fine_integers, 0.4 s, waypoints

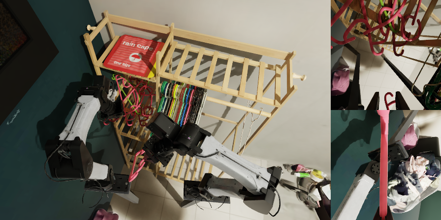R 64 40 262, -14 58 -81, -56 -72 -42, 5. L 287 202 167, 23 -25 -94, 21 -93 30, 23. Camera -121 -35 921, 51 3 -86, 8 -100 1
6361,3986,26189,-24603,6969,4100,462,28662,20229,16675,28198,3579,2807,2277

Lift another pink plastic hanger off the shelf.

1471,-6573,20667,-26731,10364,5639,0,38418,22074,10907,27979,-936,6132,2320
